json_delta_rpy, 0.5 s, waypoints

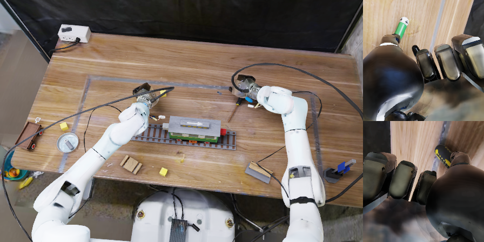R 720 -211 50, 31 -18 -93, -57 -82 -4, 41, tips 33 -132 245, 35 -185 246, 32 -137 144, 51 -142 133, 63 -144 118. L 621 225 53, 21 53 -82, 96 -25 9, 29, tips -42 146 235, -42 184 235, -17 148 143, 1 156 132, 19 161 122. Camera 32 1 1135, 43 4 -90, 9 -100 0

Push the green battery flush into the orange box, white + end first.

{"right": {"position": {"x": 0.1, "y": 0.0, "z": 0.0}, "rotation": {"roll": -0.1, "pitch": 0.0, "yaw": -0.1}, "grip": 0.46, "thumb": {"thumb_x": 0.2, "thumb_y": -0.6, "thumb_z": -0.2}, "index": {"index_x": 0.0, "index_y": 0.1, "index_z": 0.0}}, "left": {"position": {"x": -8.1, "y": -29.5, "z": -0.9}, "rotation": {"roll": 14.3, "pitch": -3.6, "yaw": -0.3}, "grip": 0.34, "thumb": {"thumb_x": 0.0, "thumb_y": 0.1, "thumb_z": 0.0}, "index": {"index_x": 0.0, "index_y": -0.1, "index_z": 0.0}}}
